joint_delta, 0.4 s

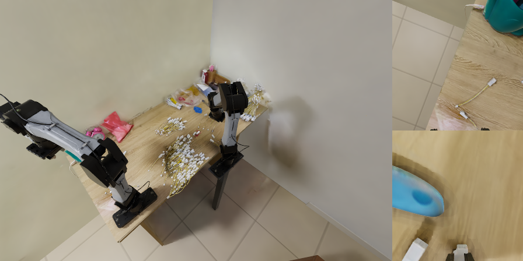R joints -31 98 46 -18 20 44, 302 -402 14, 20 -42 -89, -90 -45 0, 9. L joints 24 80 99 -88 0 0, 214 424 296, 27 22 -94, 63 -78 0, 34. Camera -354 126 829, 59 -31 -75, -47 -88 0

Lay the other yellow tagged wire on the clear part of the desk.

R500500500500500500491 L500500500500500500499
